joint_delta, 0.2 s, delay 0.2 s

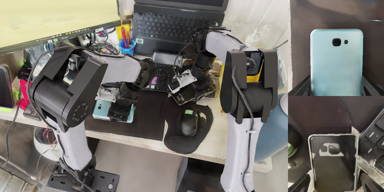R joints 16 127 101 -67 -7 -113, 389 -75 31, -10 11 -99, 78 62 -1, 88. L joints -22 100 56 -56 -20 -117, 252 178 25, -1 39 -92, 100 5 1, 76. Camera -119 -4 715, 54 12 -83, 21 -98 0

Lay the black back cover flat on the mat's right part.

R502497497500505507468 L501505497506497500489
